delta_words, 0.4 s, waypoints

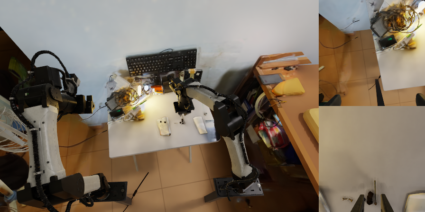R 114 814 491, 1 100 -1, 99 -1 16, 22. L -330 547 370, 0 88 47, 100 -2 4, 94. Camera 848, -2 83 56, 100 2 0

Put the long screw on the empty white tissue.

R right 3 down 6 away 2 cw 1 open 1 L right 0
